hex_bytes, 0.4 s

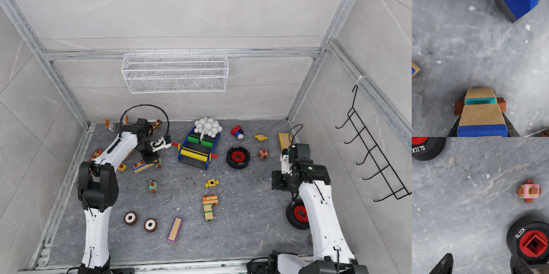R 300 732 348, 4 94 34, 100 -1 -10, 54. L -222 863 529, 24 96 11, 54 -4 -84, 31. Camera 912, 2 79 61, 100 -2 0

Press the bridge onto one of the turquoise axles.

80080080080080080062775283B9197917537F4FFF
